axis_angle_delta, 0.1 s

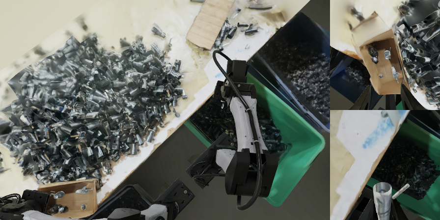R 162 -328 77, 13 -26 -96, -86 -51 2, 24. L 306 387 195, 16 13 -98, 58 -82 -1, 42. Camera 135 20 993, 15 -14 -98, -69 -72 0

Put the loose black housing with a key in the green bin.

right position: -3.8 0.8 -1.9; rotation: 0.01 -0.48 -0.88 3.1; gripper: 2.0
left position: -0.1 0.0 0.4; rotation: 0.56 -0.83 0.00 0.6
